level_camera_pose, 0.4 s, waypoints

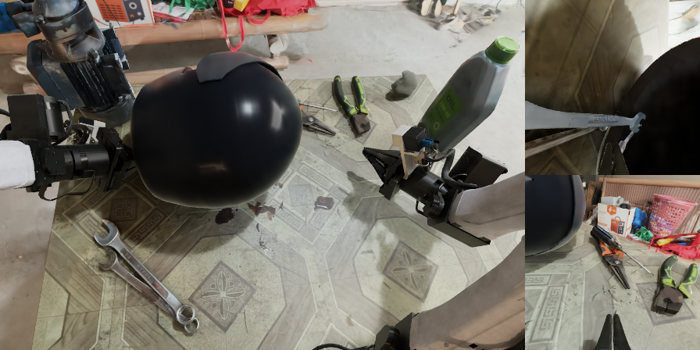R 268 485 362, -65 21 73, 72 -14 68, 0. L -181 515 341, 64 57 52, 39 -82 42, 0. Camera 552, 8 85 52, 100 -10 0
R567621341435521573572486568000 L455629335564557552539418542000

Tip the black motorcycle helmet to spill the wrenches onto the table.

L460629335564557551539418543016
